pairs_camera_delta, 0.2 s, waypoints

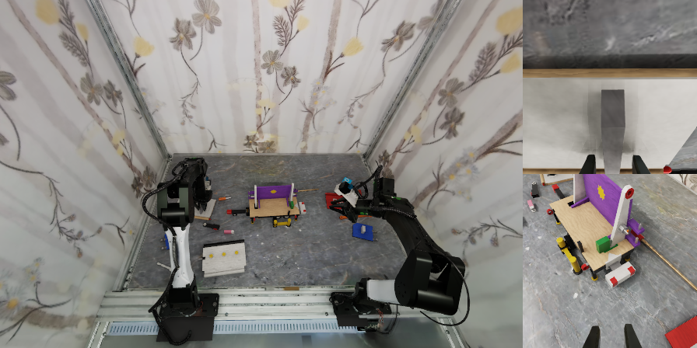R 283 124 834, -73 6 69, 48 -67 56, 18. L -277 158 990, -5 81 58, 99 12 -9, 27. Camera 893, 1 -64 -77

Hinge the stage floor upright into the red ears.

R: rotation rx=+0.0 ry=+0.1 rz=+0.0 grip=-1 | L: position x=-2 y=-1 z=-1 rotation rx=+0.5 ry=-0.3 rz=-0.4 grip=-13
